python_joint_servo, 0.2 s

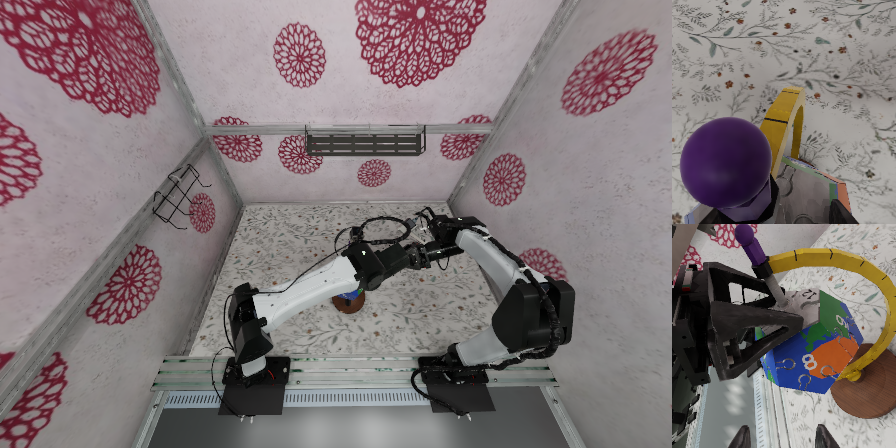R joints 4 94 77 -82 -72 -49, 254 -121 244, -13 94 -31, 66 -15 -73, 36. L joints -63 106 103 -75 -38 -64, 262 7 226, 63 13 -76, 11 -99 -8, 54. Camera -56 59 799, 64 0 -77, 0 -100 0
right.servo_j([0.075, 1.637, 1.338, -1.428, -1.264, -0.851])
right.gripper.move(0.036)
left.servo_j([-1.107, 1.850, 1.804, -1.309, -0.657, -1.112])
left.gripper.move(0.054)

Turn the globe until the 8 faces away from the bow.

left.servo_j([-1.106, 1.857, 1.818, -1.336, -0.652, -1.107])
